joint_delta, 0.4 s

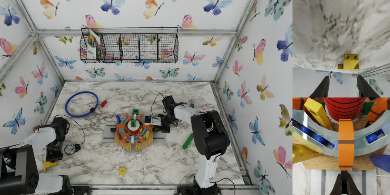R joints 18 110 68 -38 -27 -69, 323 -115 42, 0 49 -87, 100 0 0, 10. L joints 9 80 38 -52 -28 80, 162 415 53, -14 46 -88, -95 -32 -2, 48. Camera -122 -60 883, 63 0 -78, 0 -100 0

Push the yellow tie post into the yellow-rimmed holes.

R516504507509498516490 L502491487498485508501
